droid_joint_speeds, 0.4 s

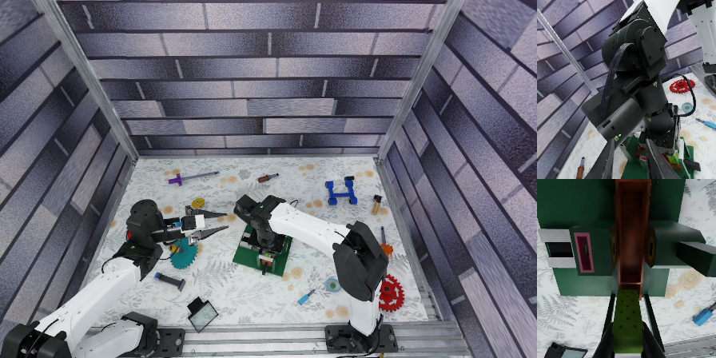R joints 50 107 86 -67 2 66, 236 -38 111, 4 0 -100, -29 -96 -1, 23. L joints -16 61 35 22 62 30, 236 81 294, 19 -98 -4, -88 -15 -45, 31. Camera -115 -36 903, 63 -1 -78, -2 -100 0

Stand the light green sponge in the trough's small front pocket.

[0.00, 0.00, 0.00, 0.00, 0.00, 0.00, 1.00, 0.00, 0.00, 0.00, 0.00, 0.00, 0.00, 0.68]
